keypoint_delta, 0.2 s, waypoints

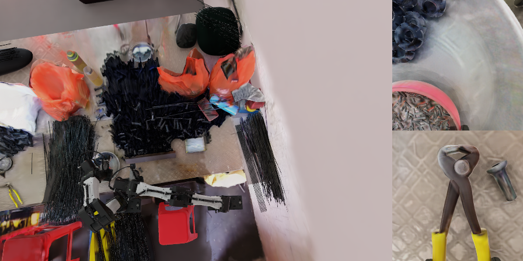R -364 1374 60, -21 95 25, 97 17 16, 44. L -532 1386 112, 4 97 24, 98 0 -17, 4. Camera 1419, 0 96 26, 100 0 0

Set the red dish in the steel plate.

R493525499545504520460488506 L501504499496501498504501497
